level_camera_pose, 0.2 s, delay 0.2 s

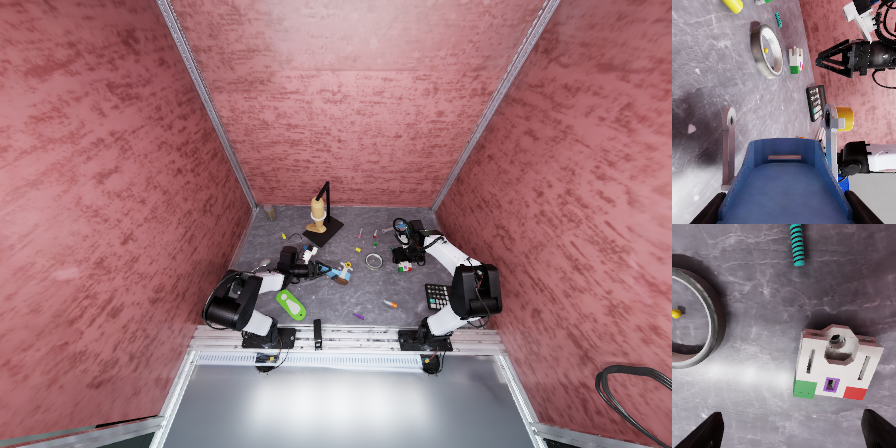R 323 786 441, -8 98 17, 99 6 11, 81. L -34 770 376, 94 31 16, 34 -91 -23, 68. Camera 873, 1 77 64, 100 -1 0
R581696360492598517599506511081 L492693344594531516534409477068

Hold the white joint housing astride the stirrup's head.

R587699359497599517600503503082 L491691340596529501528408474027
